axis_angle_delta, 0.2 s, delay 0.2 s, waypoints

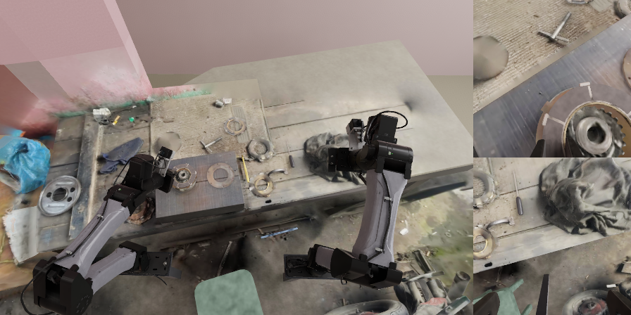R 270 -362 299, 44 -2 -90, -4 -100 0, 92. L 296 209 151, 64 -30 -71, -42 -91 0, 17. Camera -95 -46 976, 48 2 -87, 2 -100 -1

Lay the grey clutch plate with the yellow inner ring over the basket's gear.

right position: 0.0 0.0 0.0; gripper: 9.2
left position: 0.0 0.3 -1.6; rotation: -0.27 -0.47 0.84 0.9; gripper: 0.0
